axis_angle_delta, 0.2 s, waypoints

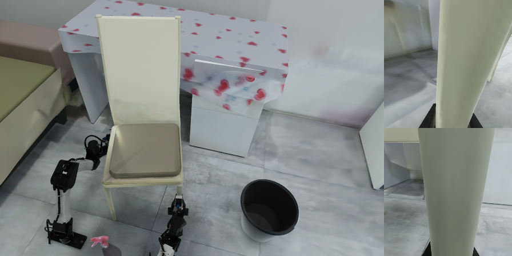R 294 -254 239, 97 25 7, 25 -97 0, 24. L 566 208 196, 80 -60 -2, -60 -80 -3, 27. Camera -325 -431 1453, 67 15 -73, 27 -96 5

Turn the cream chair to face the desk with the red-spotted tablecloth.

right position: 2.3 -2.8 -1.5; rotation: -0.11 0.69 -0.71 5.4; gripper: 0.0
left position: -3.9 2.6 0.5; rotation: -0.27 0.16 0.95 5.7; gripper: 0.0
